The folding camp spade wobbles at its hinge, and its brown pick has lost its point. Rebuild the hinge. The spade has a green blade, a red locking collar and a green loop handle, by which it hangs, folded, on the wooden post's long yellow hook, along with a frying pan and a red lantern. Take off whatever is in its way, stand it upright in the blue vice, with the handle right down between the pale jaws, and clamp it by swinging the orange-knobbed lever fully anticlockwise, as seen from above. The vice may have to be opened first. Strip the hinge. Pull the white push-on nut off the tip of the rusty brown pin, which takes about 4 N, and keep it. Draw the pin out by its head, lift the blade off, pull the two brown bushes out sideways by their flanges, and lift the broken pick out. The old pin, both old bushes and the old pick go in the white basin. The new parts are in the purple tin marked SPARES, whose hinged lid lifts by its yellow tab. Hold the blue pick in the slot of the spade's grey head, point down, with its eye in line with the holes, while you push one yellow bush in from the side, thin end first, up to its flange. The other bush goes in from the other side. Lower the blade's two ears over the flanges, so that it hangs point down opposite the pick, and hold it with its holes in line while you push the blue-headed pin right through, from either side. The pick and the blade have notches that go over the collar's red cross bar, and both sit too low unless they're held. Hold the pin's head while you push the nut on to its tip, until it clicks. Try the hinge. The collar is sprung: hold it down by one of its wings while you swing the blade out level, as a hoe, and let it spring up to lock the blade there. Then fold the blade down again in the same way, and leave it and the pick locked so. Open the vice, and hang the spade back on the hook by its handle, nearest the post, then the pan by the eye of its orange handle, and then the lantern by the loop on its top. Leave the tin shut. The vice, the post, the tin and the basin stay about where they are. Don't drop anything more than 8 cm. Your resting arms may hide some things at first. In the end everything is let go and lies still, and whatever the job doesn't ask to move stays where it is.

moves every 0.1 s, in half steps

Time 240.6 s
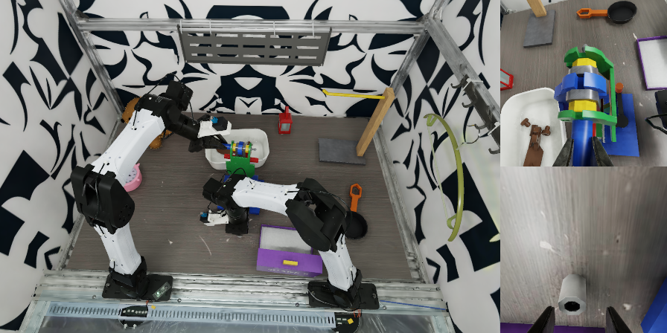C556 R491723339506600498505501600040 L481663382576564502485520403016

R502540493501494499500
R503522494
R502514496
R503512494
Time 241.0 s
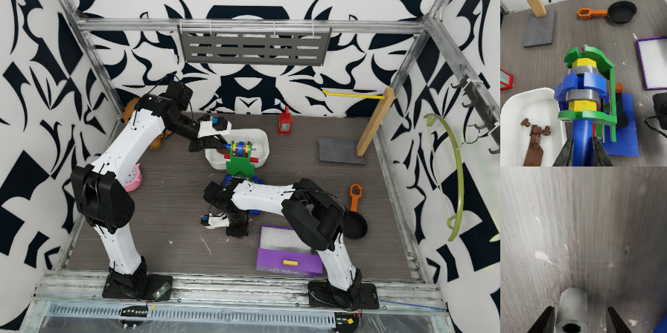C556 R491725339505600499504501600040 L481663382576564502485520403016

R503508494
R505508493
R505508493
R505506493
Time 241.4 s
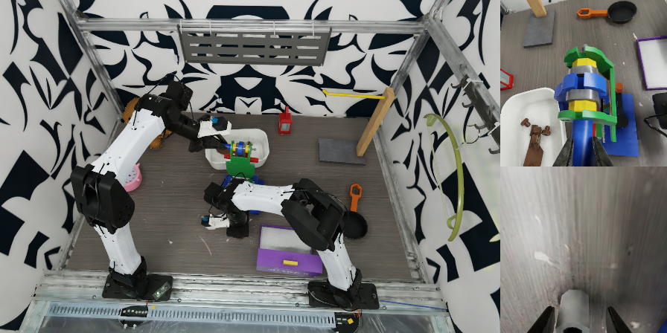C556 R491726338505600498503501600040 L481663382576564502485520403016

R502504496
hold
hold
hold
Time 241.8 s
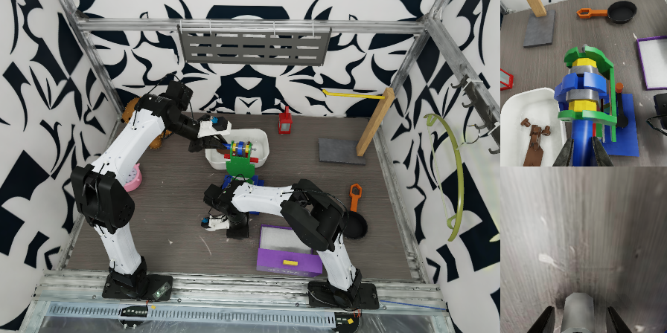C556 R491727338505600499503501600040 L481663382576564502485520403016

hold
hold
R500498500500500500460
R500498500500500500460
R500498500500500500480
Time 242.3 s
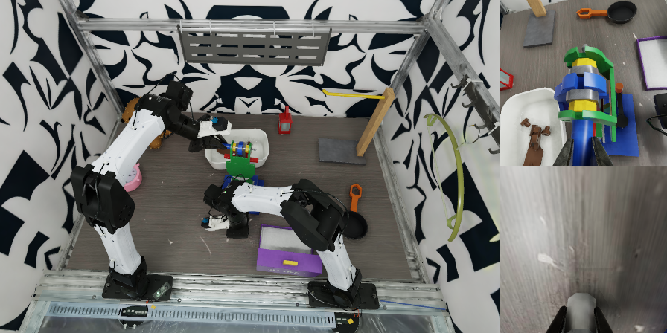C556 R491727338506600499503501600020 L481663382576564502485520403016

R500498500500500500480
R500498500500500500480
R500464497499498501490
R500432494496498501490
R498406510499496525490
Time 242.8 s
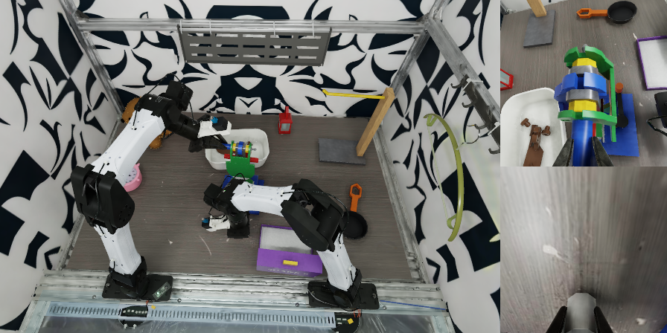C556 R492726337508600497502502600020 L481663382576564502485520403016

R496386528504496550490
R512380537505496571490
R526388547506498581490
R527400545504496585490
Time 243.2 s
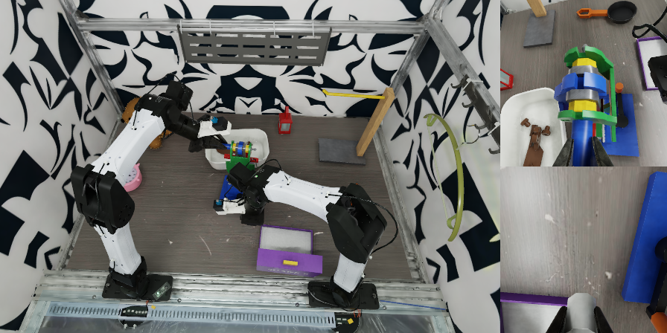C556 R498708343478598501504500600020 L481663382576564502485520403016

R520402544505492587490
R512396546507492588490
R507390547509492591490
R504384553511492593490
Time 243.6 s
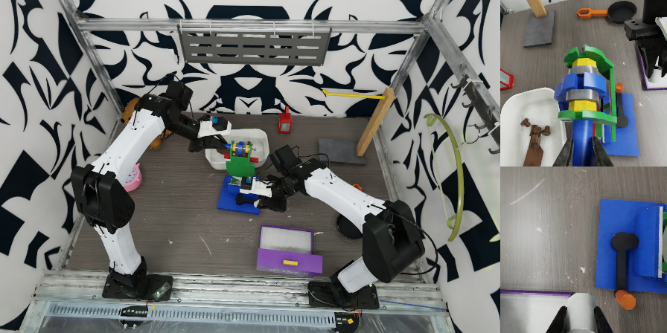C556 R506696351443582505508500600020 L481663382576564502485520403016

R504380555512492594490
R502374562515492594490
R504370564518492594490
R504366564519492590490
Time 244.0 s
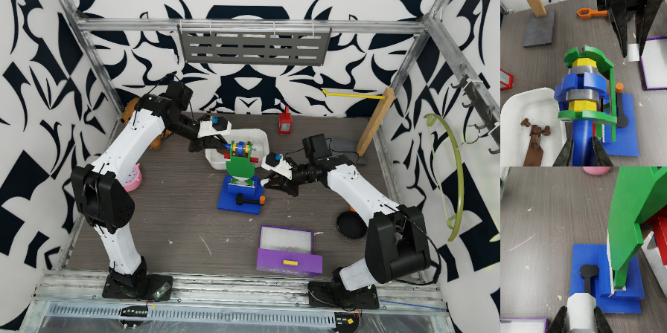C556 R510682363416553512513499599020 L481663382576564502485520403016

R506370567519492587490
R507388558514492576490
R510406550512492564490
R508418539510492553490
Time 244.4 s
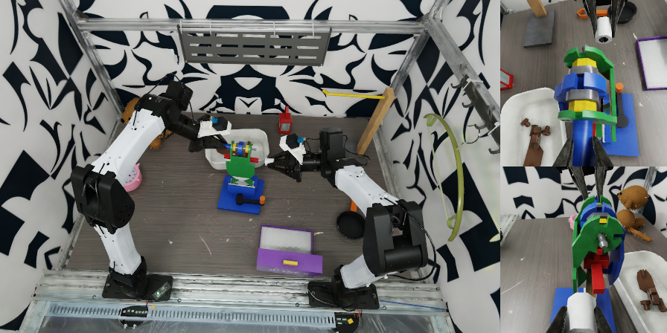C556 R512670373404522516516499599020 L481663382576564502485520403016

R508426530512494543490
R497440524508496533490
R488454522507498526490
R472470514505496517490
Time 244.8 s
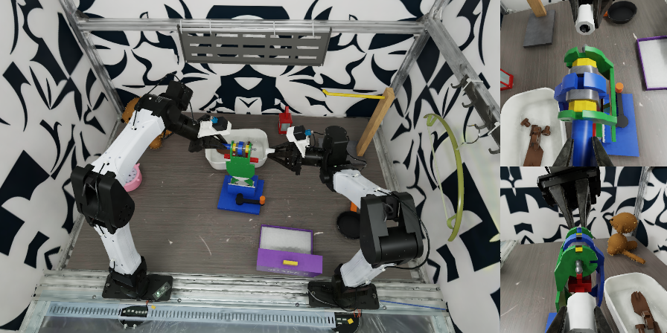C556 R512665378402507517517501598020 L481663382576564502485520403016

R463486507502494509490
R469490501503496506490
R486488505
R499486511506502503490
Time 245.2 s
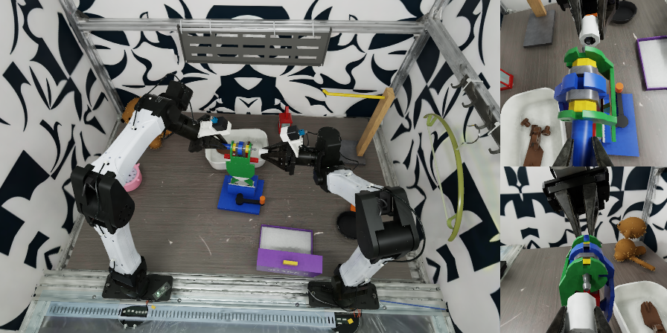C556 R507665377401505513513502599020 L481663382576564502485520403016

R504488510
R502490509
R502490509
R502490509
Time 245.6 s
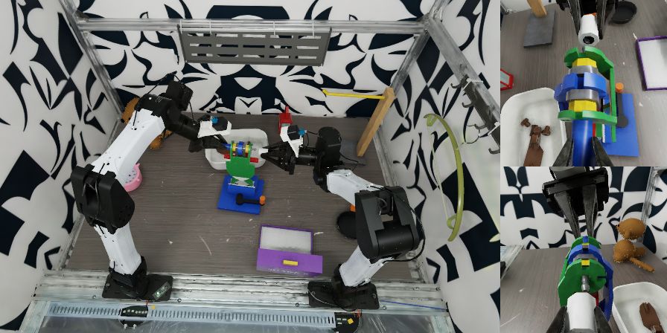C556 R507665377401504514514501599020 L481663382576564502485520403016

R501492507
R500492506
R500492503
R500494503
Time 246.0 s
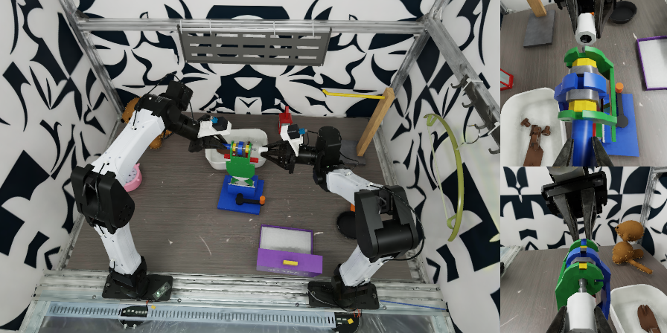C556 R507664377401503514514500599020 L481663382576564502485520403016

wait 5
R497502500
R496504501
R496504501
R499504501
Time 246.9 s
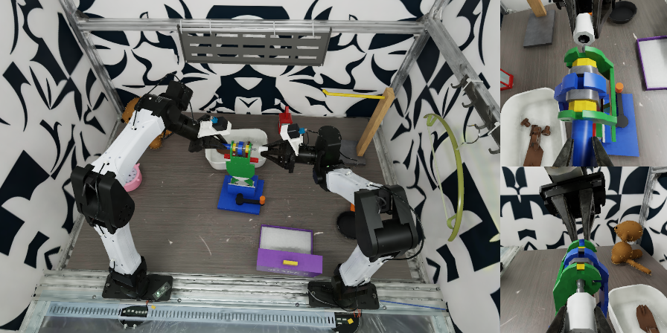C556 R507664378401503514514500599020 L481663382576564502485520403016

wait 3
R497502500
R494502500
R493502498
R493500498
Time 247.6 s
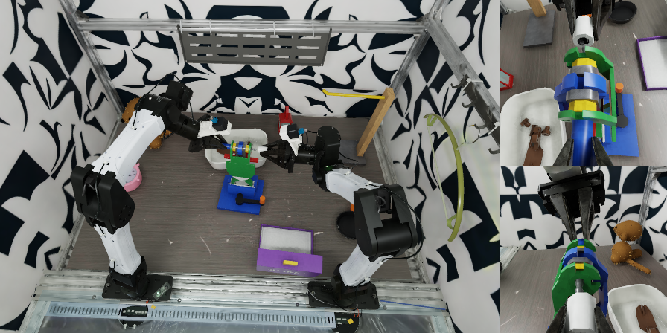C556 R506664378401503514514500599020 L481663382576564502485520403016

R490500498
R487500501
R483500502
R481498503 L501498499
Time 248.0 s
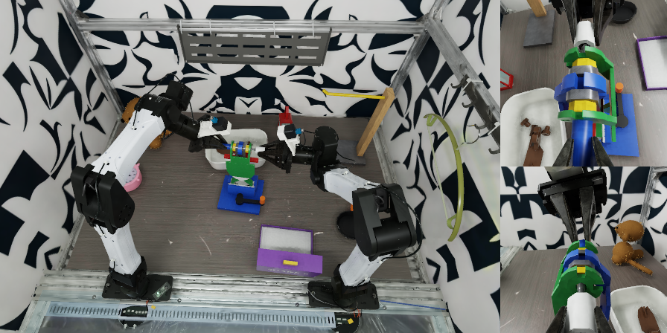C556 R504665378401504514514500599020 L481663382576564502485520403016

R481498503
R481498503
R480500505 L503498500
R476500506
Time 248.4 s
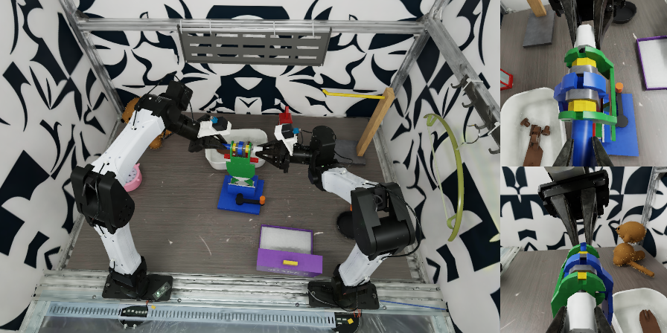C556 R503664378401503513513500599020 L481663382576564502485520403016

R477498504
R483500505
R493500504
R493500504
R493500504
R493500504
R493500504
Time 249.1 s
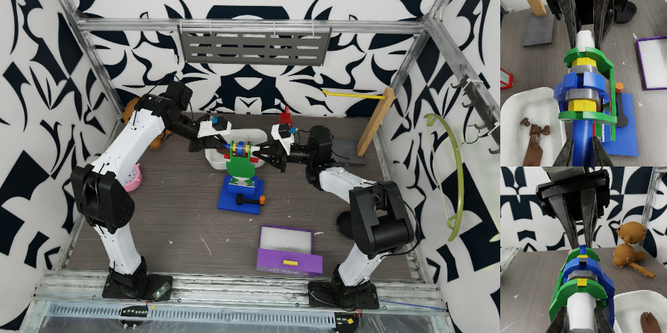C556 R501664378401503513513500599020 L481663382576565502485520403016

R494500503
R494500503 L504500499
R496500501 L504500499
R496498501 L504500499
R496500501 L504500499
R496500501 L503500497
R496500501 L503500497
R496500501 L503500497
R496500501 L503500497
R496500501 L503500497
R496500501 L503500497
R496500501500502500518 L503500497500502500519
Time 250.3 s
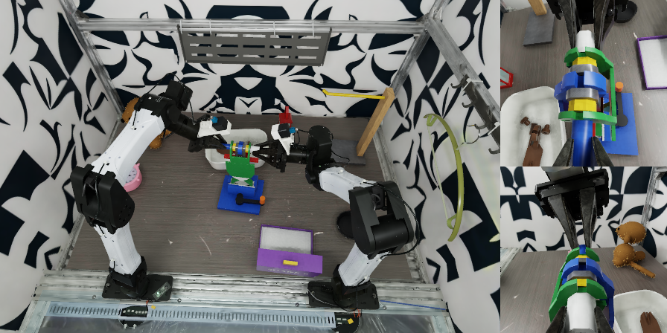C556 R501664379401504514514500599021 L480663382576565502486520403017

R496500501500502500518 L503500497500502500519
R496500501500502500515 L503500497500502500516
R507498499 L493494504
R509498498 L490490507
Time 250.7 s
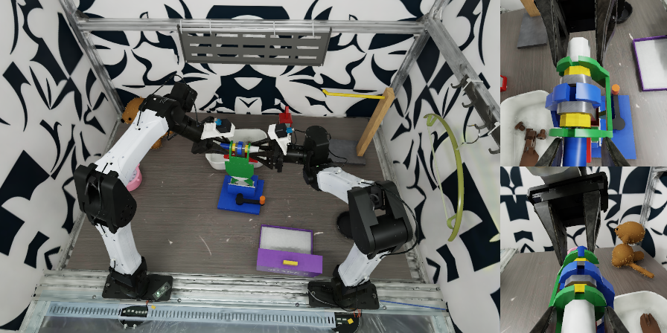C556 R499665379401504515515500599037 L483665380576565500483519403034

R509498498 L490490507
R507500496 L490490507
R506500495 L493490504
R534498490503496500500 L473486500502502496500
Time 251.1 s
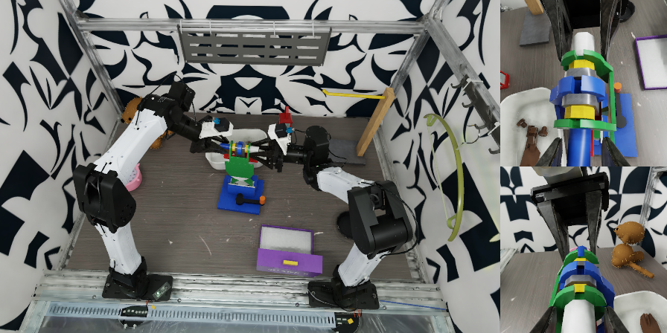C556 R499665379401504515515500599037 L482665381576565501484519403034

R563496484507496499500 L451484496499506493500
R572520473514504495500 L448486511494508481493
R563542457520510493500 L459492523489508470493
R531572453526516490492 L490514528478512458483
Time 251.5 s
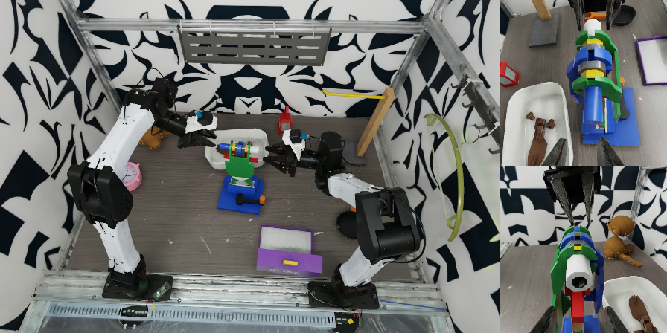C556 R510669376402505520520497598035 L472662385581559500486519403024

R509588462530520489492 L508532527470512449486
R473608473523518487490 L523546493464512451480
R446620482515514487494 L528552459461510457486
R452586492509508489500 L523532457472508469500
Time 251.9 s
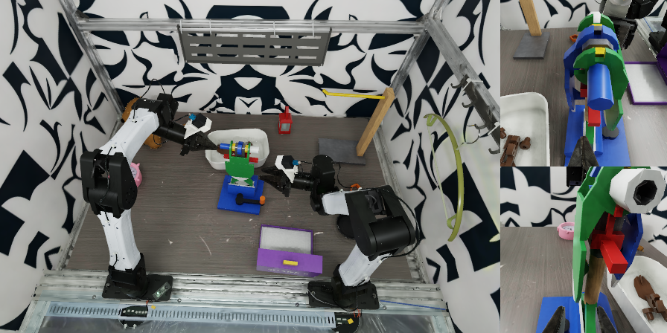C556 R505688370404510526525492596024 L473673385590541487485501401000

R479548500507508493500 L518506475488504478500
R501502507514508498500 L513482494502502485500
R504494504513506499500 L510486493502502490500
R503500500507502499500 L508486490499502493500
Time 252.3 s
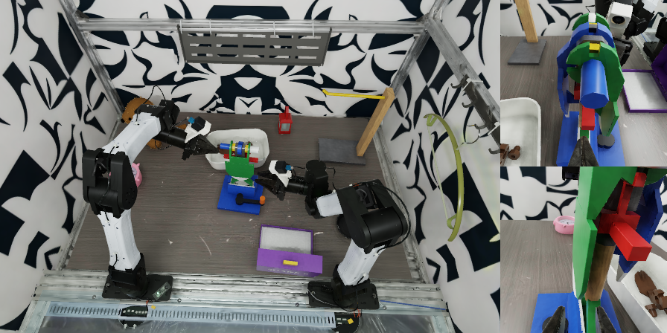C556 R504690371405511529528488595024 L474673384592535486485501401000

R503504497 L506488489499502493500
R502506496 L506490489
R502504496 L505492490
R501504499 L503492494
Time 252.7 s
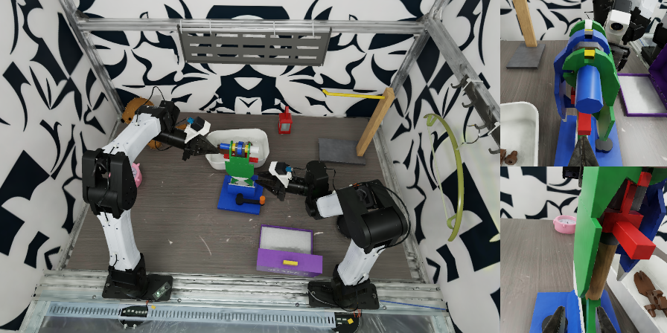C556 R504691371405511529527486595024 L475673383593533485484500401000

L503494497
hold
hold
hold
R487500506500504500500 L511502503
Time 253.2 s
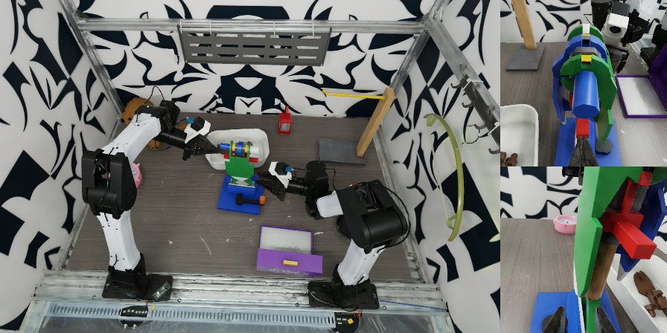C556 R504691371405511529528486595024 L475672383593532485484501401000

R474498513501506501500 L522500507500498500500
R460498515 L530504500
R454500515 L529506493
R462494515 L520504495501498501500
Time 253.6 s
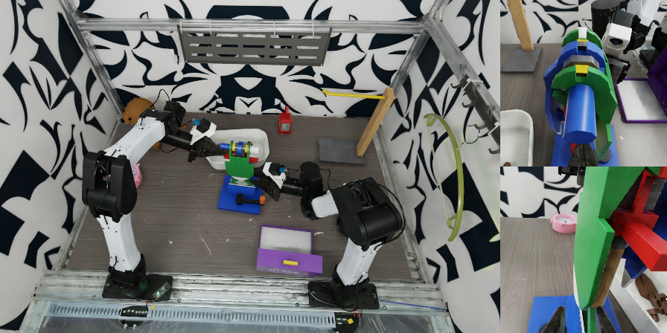C556 R499692372406511531529485595024 L480672381593532484483500401000

R471492513500500503500 L510500505
R474492507 L502502509
R473494506 L498512510
R473494503 L500518508
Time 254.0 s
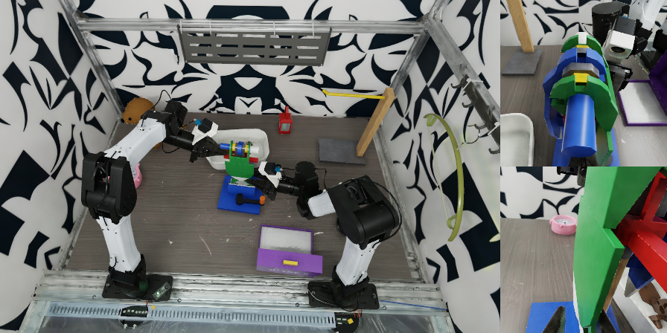C556 R497692372406511531529485594024 L481672381594532485484501401000

R477492504 L498518507
R483492505 L498522507
R487492506 L500524506
R488492505 L498524504
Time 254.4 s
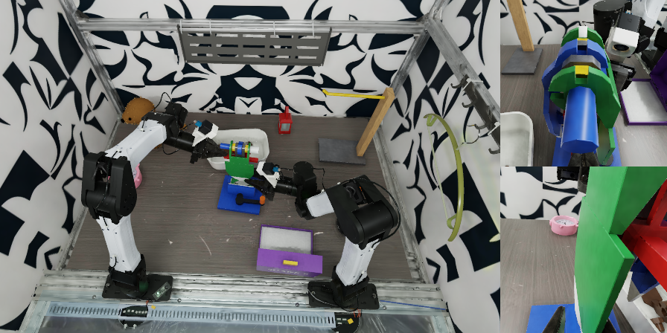C556 R495692372406511531529485594024 L481673381594531485484501401000

R488492505 L498520504
R488494505 L497520506
R490494504 L497520506498498507500
R496498501 L497522506498498507500
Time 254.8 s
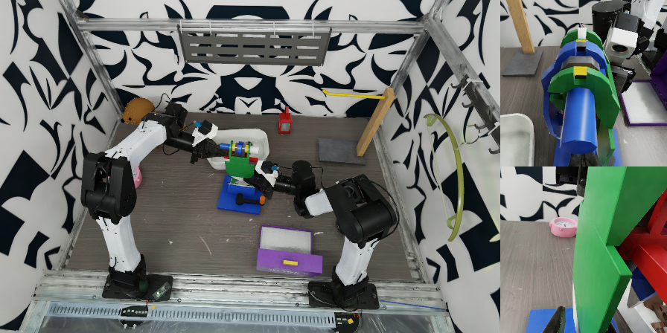C556 R494691373405511531529485595024 L481673381594530485484502401000

L497520506497498506500
L497520506497498506500
L497520506497498506500
L497520506497498506500
L497520506497498506500
L497518506497498506500
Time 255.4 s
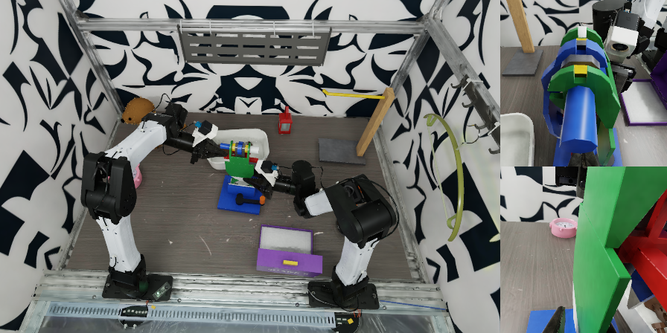C556 R494691373405510531529486595024 L481674381594531485484502401000

L498516504
L498516504
L500514503
L500510503
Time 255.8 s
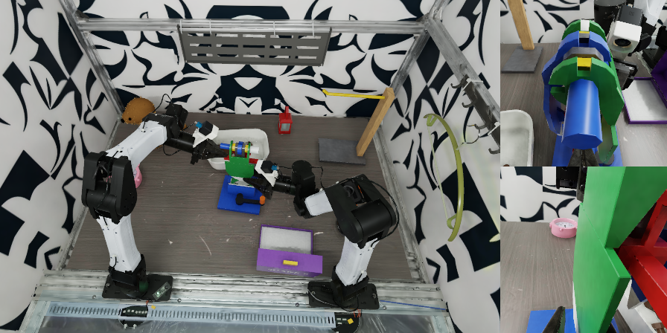C556 R494691373405510531529486595024 L481675382594532485484501401000

L500506500
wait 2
R498492486471504513500
R496482471444510524500
R495478456426512529500
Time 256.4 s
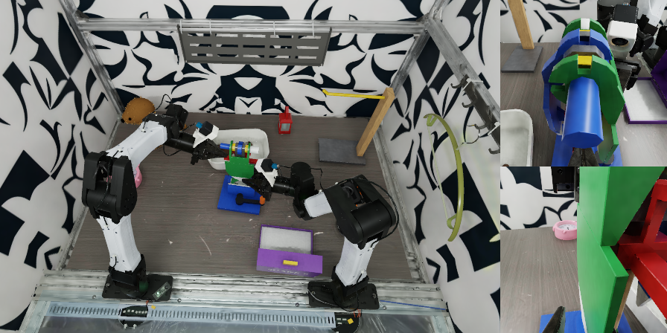C556 R493691371406510531532502595024 L481675382594532485484501401000

R499468448423512531500
R498456450426512532500
R500458455426512532500
R499460457423512531500
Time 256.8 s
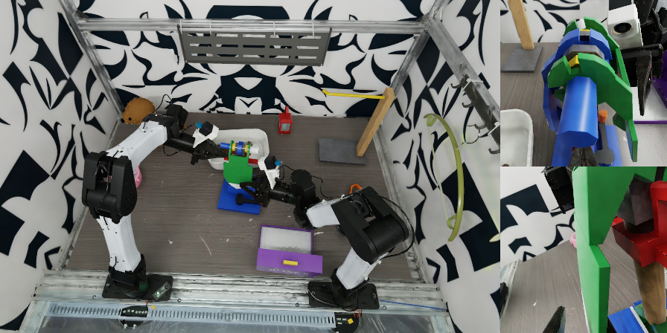C556 R492686363406508533533539586024 L481675382594532485484501401000

R501462459422512530500
R503458462422510530500
R503456465422510530500
R504452469423510531500
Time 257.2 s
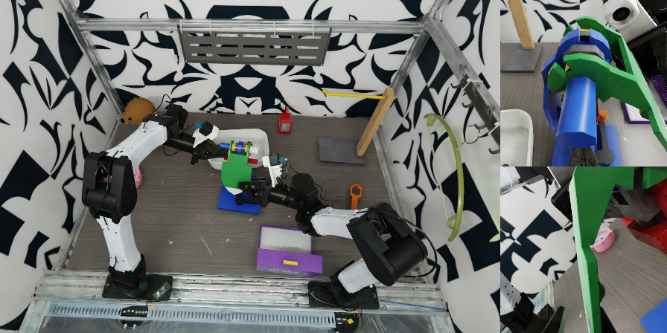C556 R491678357406505534528571565024 L481675382594532485484501401000

R504452472422510530500
R506450476425508530500
R505446482425508530500
R502438490426506532500
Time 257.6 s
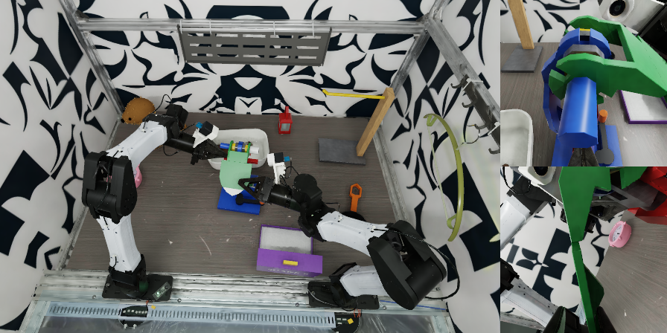C556 R491670354407504537518592534024 L481675382594532485484501401000

R500430494427504536500
R504418502440504535500
R508412506452504533500
R508428506470504524500 L500492500
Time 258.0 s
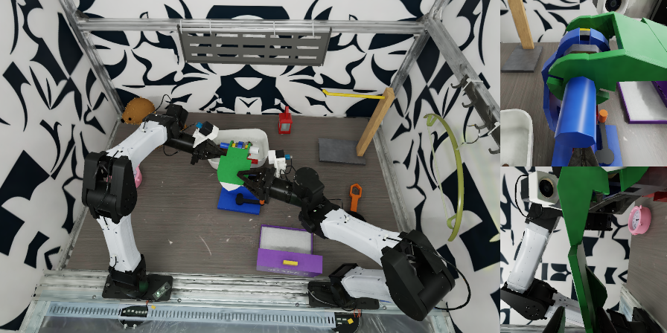C556 R490661354407502537504600505024 L481675382594532485484501401000

R508448503485504516500 L497486500
R508470500494504508500 L497478500
R508476500500504506500 L499470501
R508474500504504504500 L500472500
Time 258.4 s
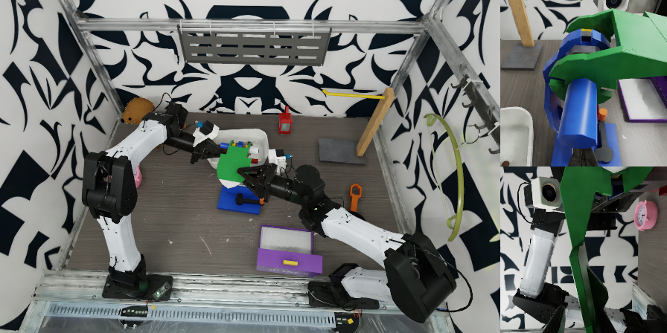C556 R490659354407501537501600498024 L480675382593533485484500401000

R508472500505504506500 L500476500
R507474499507502505500 L501478499
R504478499506500503500 L501478499
R501484499 L501478499503502494500
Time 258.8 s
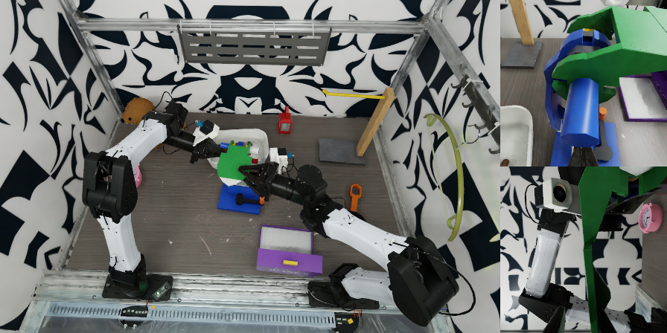C556 R491656354408499539499600499024 L480675382593534485485499401000

R501492499 L501476499503502494500
L501478499503502494500
L501482499503502494500
L501486499
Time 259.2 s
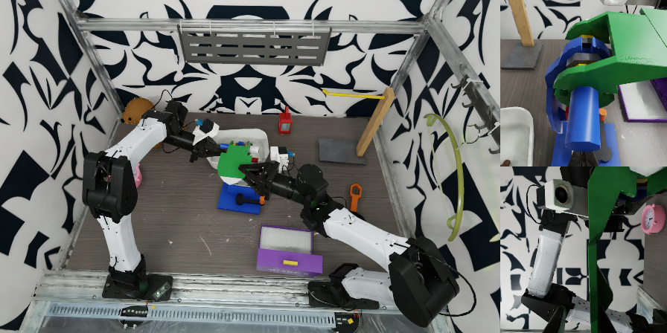C556 R491655355408498539498600500024 L480673382593534485484499401000

L501488499
L501490499
L501490499
L501490499
L501490499
L501490499
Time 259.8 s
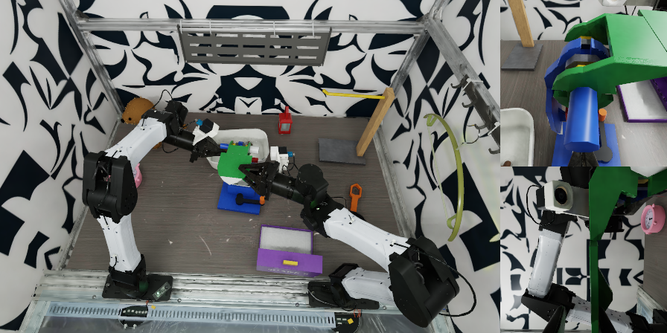C556 R491655355408498539498600500024 L480673382593534485484500401000

L501490499
L500492500
L500494500
L500496500
